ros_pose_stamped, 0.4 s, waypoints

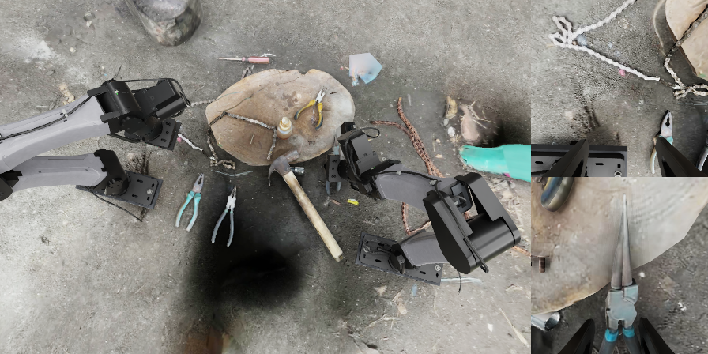R 202 -160 -16, 28 34 -90, 32 -92 -25, 43. L 130 272 105, 13 3 -99, 0 -100 -3, 63. Camera -97 -49 979, 21 6 -98, 26 -97 0
right_pose: {position: {x: 0.2025, y: -0.1598, z: -0.0162}, orientation: {x: -0.965, y: -0.138, z: -0.165, w: 0.152}}
right_gripper: {position: 0.0431}
left_pose: {position: {x: 0.1300, y: 0.2725, z: 0.1052}, orientation: {x: -0.998, y: -0.001, z: -0.066, w: 0.013}}
left_gripper: {position: 0.0629}

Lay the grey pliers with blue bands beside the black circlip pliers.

right_pose: {position: {x: 0.2021, y: -0.1603, z: -0.0123}, orientation: {x: -0.965, y: -0.138, z: -0.166, w: 0.151}}
right_gripper: {position: 0.0000}
left_pose: {position: {x: 0.1292, y: 0.2688, z: 0.1092}, orientation: {x: -0.998, y: 0.002, z: -0.067, w: 0.001}}
left_gripper: {position: 0.0641}
